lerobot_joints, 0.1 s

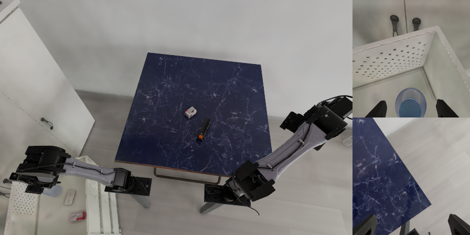R joints -50 77 100 -85 -5 -12, 194 -431 311, 38 -29 -88, -60 -80 1, 92. L joints 92 134 58 33 0 -1, -23 730 -78, -3 73 -68, 100 5 0, 63. Camera -174 11 947, 51 3 -86, 9 -100 2
{"right_j1.pos": -49.7, "right_j2.pos": 76.7, "right_j3.pos": 99.8, "right_j4.pos": -84.6, "right_j5.pos": -5.1, "right_j6.pos": -11.8, "right_grip.pos": 100, "left_j1.pos": 92.3, "left_j2.pos": 133.6, "left_j3.pos": 58.4, "left_j4.pos": 33.2, "left_j5.pos": -0.3, "left_j6.pos": -1.1, "left_grip.pos": 68}

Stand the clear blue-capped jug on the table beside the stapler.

{"right_j1.pos": -49.7, "right_j2.pos": 76.7, "right_j3.pos": 99.8, "right_j4.pos": -84.6, "right_j5.pos": -5.1, "right_j6.pos": -11.8, "right_grip.pos": 100, "left_j1.pos": 92.6, "left_j2.pos": 136.7, "left_j3.pos": 58.9, "left_j4.pos": 33.4, "left_j5.pos": -0.1, "left_j6.pos": -0.9, "left_grip.pos": 58}
